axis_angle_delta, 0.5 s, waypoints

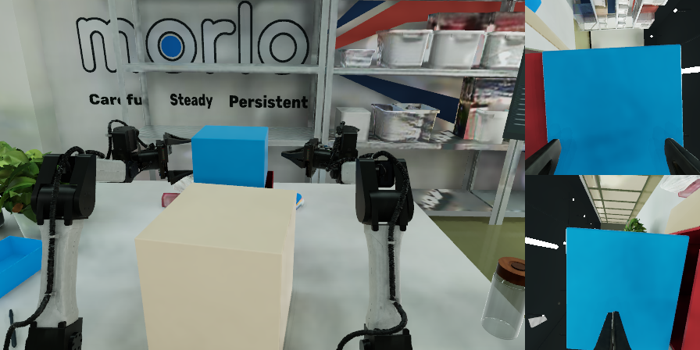R 511 -136 344, 34 94 3, 7 0 -100, 0. L 512 151 331, 35 -94 1, -4 -1 100, 94. Camera -493 -81 638, 94 1 -34, 2 -100 1

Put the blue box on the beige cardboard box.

right rotation: -0.34 -0.94 -0.02 0.2
left position: -0.3 -0.3 1.0; rotation: -0.01 -0.99 0.13 1.5; gripper: 9.4
